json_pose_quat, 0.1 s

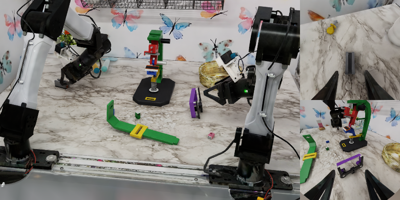R 296 -212 108, 48 81 -33, 86 -51 -1, 68. L 441 324 39, 24 67 -70, 94 -34 0, 54. Camera -722 -154 617, 87 12 -48, 14 -99 0
{"right": {"position": [0.296, -0.212, 0.108], "rotation": [0.292, -0.711, -0.401, -0.499], "gripper": 0.068}, "left": {"position": [0.441, 0.324, 0.039], "rotation": [0.222, -0.753, -0.532, -0.318], "gripper": 0.054}}

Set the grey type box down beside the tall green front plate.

{"right": {"rotation": [0.291, -0.711, -0.401, -0.499]}, "left": {"position": [0.443, 0.330, 0.027], "rotation": [0.223, -0.759, -0.524, -0.315]}}
